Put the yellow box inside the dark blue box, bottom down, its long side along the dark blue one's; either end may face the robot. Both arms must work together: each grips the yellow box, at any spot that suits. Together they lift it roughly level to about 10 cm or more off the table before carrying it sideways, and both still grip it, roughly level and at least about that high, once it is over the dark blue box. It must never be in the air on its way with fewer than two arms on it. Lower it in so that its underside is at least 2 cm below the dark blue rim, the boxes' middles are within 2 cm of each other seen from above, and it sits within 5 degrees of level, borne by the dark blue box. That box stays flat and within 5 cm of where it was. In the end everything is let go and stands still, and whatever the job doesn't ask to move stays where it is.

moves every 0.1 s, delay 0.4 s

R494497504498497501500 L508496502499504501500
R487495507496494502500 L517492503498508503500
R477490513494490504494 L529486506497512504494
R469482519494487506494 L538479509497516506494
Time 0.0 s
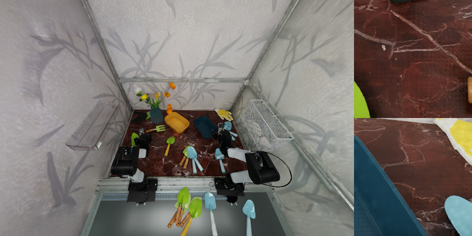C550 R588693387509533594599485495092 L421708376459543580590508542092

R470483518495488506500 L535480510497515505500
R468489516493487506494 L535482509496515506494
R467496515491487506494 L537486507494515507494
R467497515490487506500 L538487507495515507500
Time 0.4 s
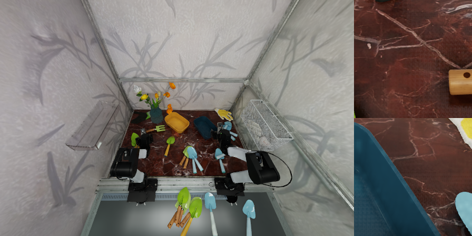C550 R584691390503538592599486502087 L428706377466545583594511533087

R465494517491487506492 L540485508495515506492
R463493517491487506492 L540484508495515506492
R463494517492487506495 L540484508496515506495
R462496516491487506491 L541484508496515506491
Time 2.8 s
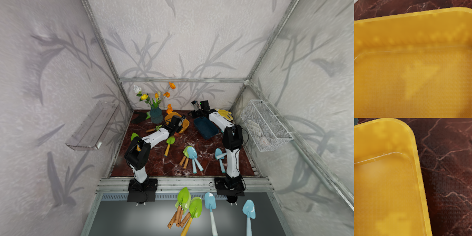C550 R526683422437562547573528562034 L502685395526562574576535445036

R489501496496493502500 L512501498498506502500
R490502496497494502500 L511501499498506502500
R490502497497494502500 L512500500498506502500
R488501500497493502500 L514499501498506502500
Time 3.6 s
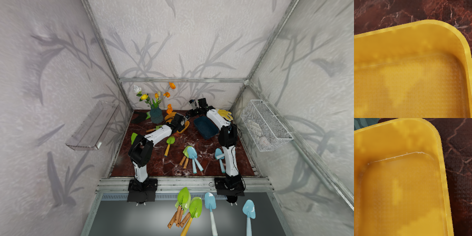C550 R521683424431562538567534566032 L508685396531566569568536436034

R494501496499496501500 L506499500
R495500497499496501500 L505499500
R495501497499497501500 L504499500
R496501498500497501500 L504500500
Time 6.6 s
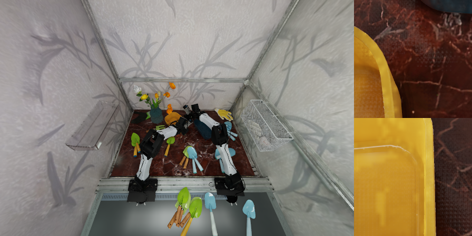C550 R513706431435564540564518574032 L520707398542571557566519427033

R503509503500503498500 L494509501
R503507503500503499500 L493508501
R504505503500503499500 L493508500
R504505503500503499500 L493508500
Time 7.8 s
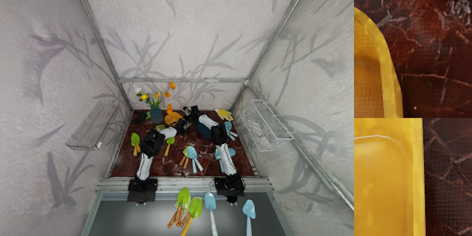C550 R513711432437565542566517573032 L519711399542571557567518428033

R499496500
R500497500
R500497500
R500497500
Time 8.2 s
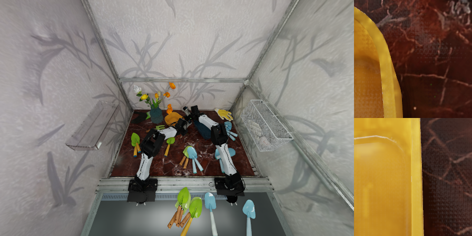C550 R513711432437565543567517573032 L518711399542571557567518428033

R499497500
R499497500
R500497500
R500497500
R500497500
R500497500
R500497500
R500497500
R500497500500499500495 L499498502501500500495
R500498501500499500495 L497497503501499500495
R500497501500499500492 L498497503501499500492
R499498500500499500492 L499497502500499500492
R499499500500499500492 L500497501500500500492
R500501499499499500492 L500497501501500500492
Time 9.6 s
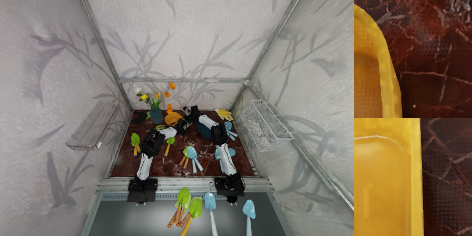C550 R513711432437565543567517573029 L518711399542571557568518428030

R500501500499499500492 L500497501501500500492
R499501500500499500493 L500497501500500500492
R499504499500499500494 L501498500500500500493
R500507499499500499495 L501498500500500500494
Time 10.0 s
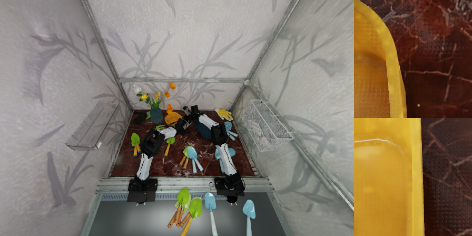C550 R513710432437565542566517573018 L518711399541571557568518429020

R501507499499500499495 L501498500500500500495
R501507499499500499495 L501498500500500500495
R502507499499501499495 L500498500500500500495
R502508500 L500498501500499500495
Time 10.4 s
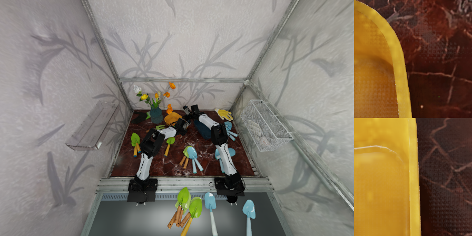C550 R513708432436564542566517573005 L518711399541571557568518429008

R502500499499501500506 L500491500500499500506
R503492499 L500484500
R503475499 L500468500501499501500
R502458498501501501500 L500453500503499501500
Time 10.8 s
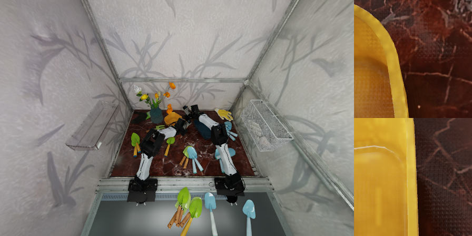C550 R513708432435564542565517574005 L518711399542571557567518428007

R502442497 L500439499505499501500
R502431497504501502500 L499431500507499501500
R504428495506501502500 L500429500508498500500
R507429493506502502500 L502431498509498500500
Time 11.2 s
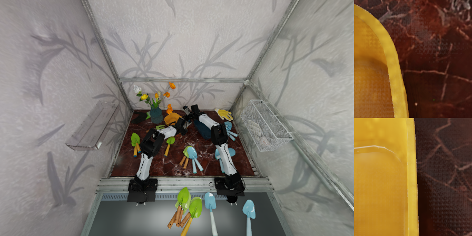C550 R513707431436565541565518574005 L518709398541573554567516427008

R507440493506502502500 L503441498509499499500
R506450495505501501500 L503450500508499499500
R510461496504502501500 L506461500508499498500
R514468496504503500500 L509467500507500498500
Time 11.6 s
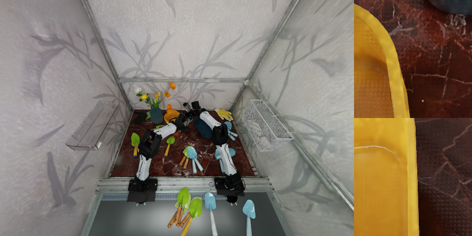C550 R513696430435564540564519574005 L518698397539574554567517427007

R525471492504504500500 L519469496508501497500
R535470489505506500500 L527469493508503497500
R543469489506507500500 L534469493509504496500
R547469491507508500500 L537471495509504496500
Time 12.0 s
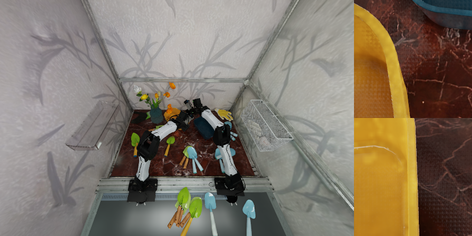C550 R514688429435563541565518574005 L519691396539574554566519427007

R545473494507507500500 L536475498509504496500
R546479494507507499500 L537479499508504495500
R546482493506507499500 L537482498507504495500
R544482493506507499500 L535482497507504496500
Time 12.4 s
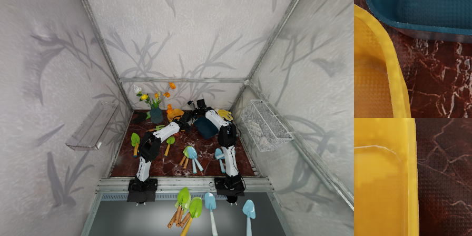C550 R523686424437565543568519571005 L527688391542574552563518424007

R545481492506507499500 L537480497507504495500
R546480491506507499500 L537480496507504495500
R544481491506507499500 L536480496507504495500
R545481491506507499500 L537481496507504495500
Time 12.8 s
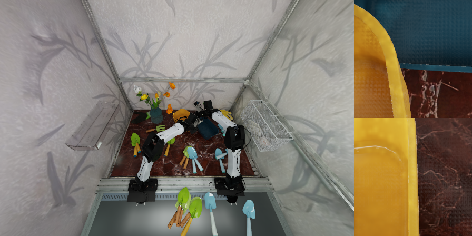C550 R537685421441565547573518567005 L538687387546573550558518420007

R546482490506507499500 L537481495507504495500
R544483490506507499500 L536482495506503495500
R545483489506507498500 L537481495506503495500
R545483489506507498500 L537481495506503495500
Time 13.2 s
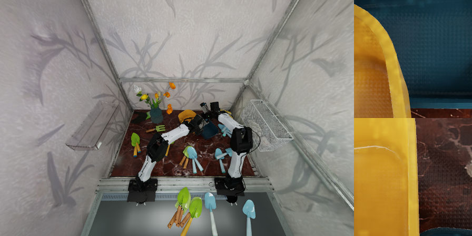C550 R550684417445566551577516562005 L549687384551572548553518417007

R543483490506506498500 L535482495506503495500
R530484494505505498500 L524482499505501495500
R526485495505504498500 L520483500505501495500
R524486494505504499500 L518483500504501496500
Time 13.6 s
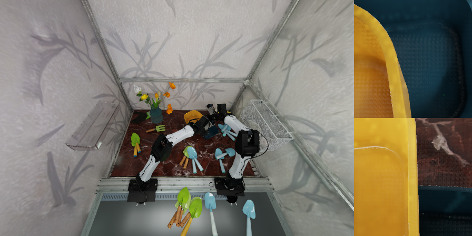C550 R563684413449566555581515557005 L560686380555571545548518414007

R527487493505505499500 L521484499504501496500
R526486494505504498500 L520483499505501495500
R519485496505503498500 L515483502505500495500
R516485497505503498500 L512483503504500495500
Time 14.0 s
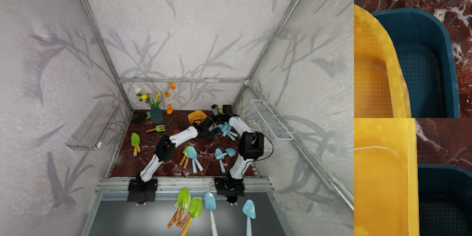C550 R571683411452566558583514554005 L567686378557570543545518412007

R517486497505503498500 L513483503504500495500
R518487496504503498500 L513484502504500496500
R517487496504503498500 L513484502504500495500
R517487496504503498500 L512484501504500495500
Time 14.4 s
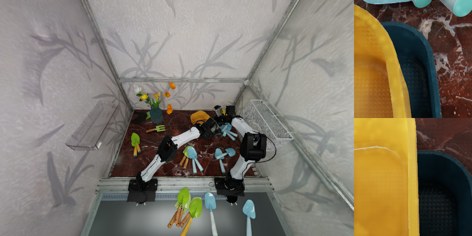C550 R576683410453566559584514552005 L572686377558569542543518411007

R515487496504503498500 L511484501504500496500
R513487497504503498500 L509484503504500496500
R511487498504503498500 L507484503504500496500
R509488498504503498500 L505485503504499496500
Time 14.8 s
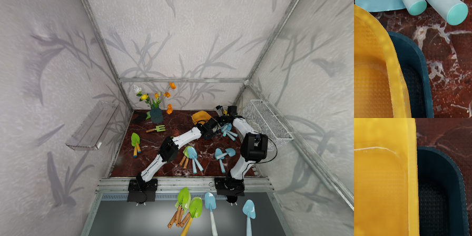C550 R580683409454566560585513551005 L574686376559569542542518411007

R509488498504502498500 L505485504504499496500
R508488498504502498500 L505485504504499496500
R507488500504502498500 L504485505504499496500
R505490501503502498500 L503487505504499496500
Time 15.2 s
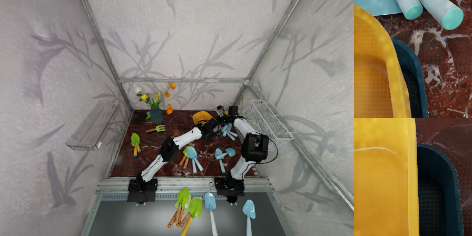C550 R581682409454566560585513550005 L575686376559569541541518411007

R503495501 L502490504503499497500
R501498502 L501492503502499498500
L500493502
L500494502
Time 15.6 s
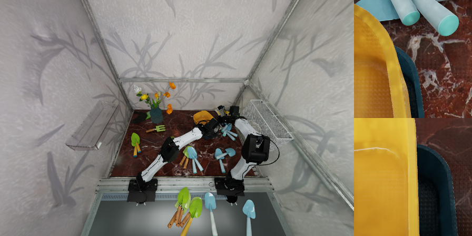C550 R582680408456565562586511549005 L577684375561568542540519411007

L500494502
L500494502
L500494502
L500494501
L500494501
L500495501
L500495501
L500495501
L500495501
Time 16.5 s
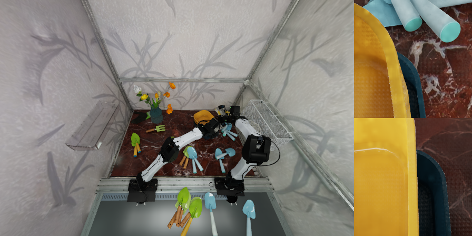C550 R583679408457564564586510549005 L577684375561566543541520411007

L500495500
L500495500
L500496500
L500496500
L500496500
R502506503 L502502504500501500500
R505511506500501501500 L503508506
R507519509500502502500 L505517510500502502500
R510527512500502503500 L507525513500503503500
R512536512499502502500 L509534512499503503500
R513544508496502502500 L510541509498503504500
R512546504495502502500 L509541504497503504500
R512541502496502502500 L508538503497503503500
R510535500497502501500 L506533501497503503500
R509531500497502501500 L506530501497503502500
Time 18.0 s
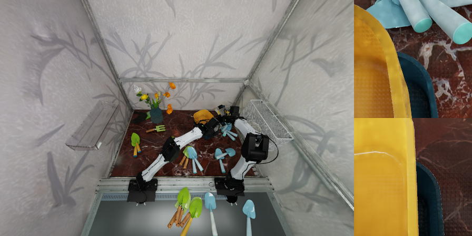C550 R583684412455562564586512550005 L578688379560567544541521411007

R510529500497502500500 L506528501497503502500
R510531499496502500500 L507529500496503502500
R511533498495502500500 L507530499496503502500
R510535496494503499500 L506532497495503502500
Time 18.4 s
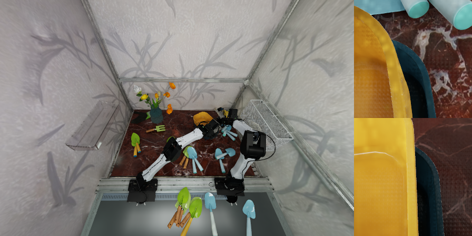C550 R584690413453562563586515549005 L578693380558569543541521411007

R509535495494502499500 L505532496495503502500
R509534495494502499500 L505531496495503502500
R509530495495502499500 L505529497496503502500
R509527495495502499500 L505527496496503502500
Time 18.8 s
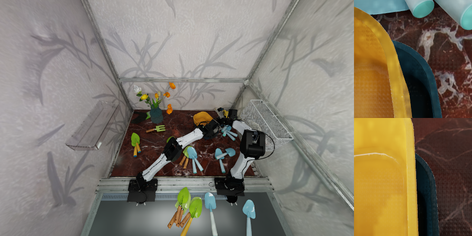C550 R584692414452560564585515550005 L579695381558569543541522411008

R509524495496502498500 L505524496496503501500
R509522495496502498500 L505522497497503501500
R509521495496502498500 L505522497497503501500
R509521495496502498500 L505522497497503501500
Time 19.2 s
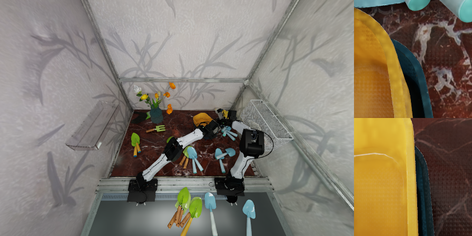C550 R584695414452561563585517549005 L579698381557570542540521411008

R508519496496502498500 L504520497497503501500
R505513497497501499500 L502515498498502501500
R502505498 L500509499
R501503498 L499507499
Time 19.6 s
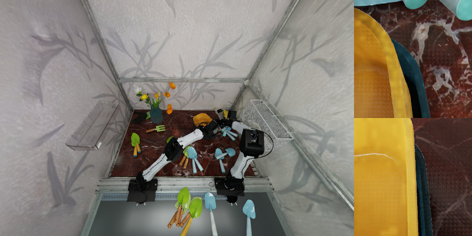C550 R585698414452562563586517548005 L579700381558570541540520410008

R501503498 L499507499
R501503498 L499507499
R501503498 L499507499
R501503498 L499507499
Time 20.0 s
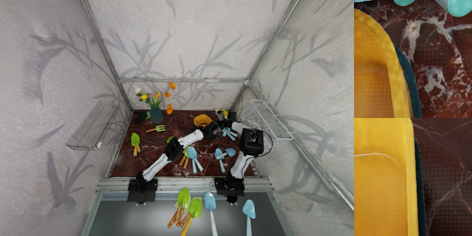C550 R586700413453563562586518547005 L580701380559571540539519410008

R500503498 L499507499
R500503498 L499507499
R500503498 L498506499
R500503498 L498506499
R500503498 L498506498
R499503498 L498506499
R499503497 L498506499
R499503498 L498505499
R499503498 L498505499
R499503498 L498505499
R500502498 L498505499
R500501499500500500514 L499502500500500501514
R500500500500500500514 L500500500500500500514
R499497501501499501523 L500500500500500500523
R493482507507496503514 L499496499500500500514
R490479509509495503507 L499495499500500500508
R490478509509495504500 L498495498
